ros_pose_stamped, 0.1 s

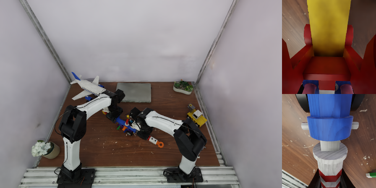R 211 -89 66, -2 -2 -100, 85 -53 0, 28. L 336 112 61, -1 0 -100, 85 -53 -1, 52. Camera -120 -53 896, 63 -1 -78, -1 -100 1
right_pose: {position: {x: 0.2112, y: -0.0890, z: 0.0663}, orientation: {x: 0.873, y: 0.487, z: -0.012, w: 0.006}}
right_gripper: {position: 0.0279}
left_pose: {position: {x: 0.3360, y: 0.1118, z: 0.0612}, orientation: {x: -0.876, y: -0.483, z: 0.004, w: 0.003}}
left_gripper: {position: 0.0519}

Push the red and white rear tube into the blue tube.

right_pose: {position: {x: 0.2153, y: -0.0830, z: 0.0655}, orientation: {x: 0.876, y: 0.481, z: -0.013, w: 0.005}}
right_gripper: {position: 0.0140}
left_pose: {position: {x: 0.3360, y: 0.1118, z: 0.0612}, orientation: {x: -0.876, y: -0.483, z: 0.004, w: 0.002}}
left_gripper: {position: 0.0378}
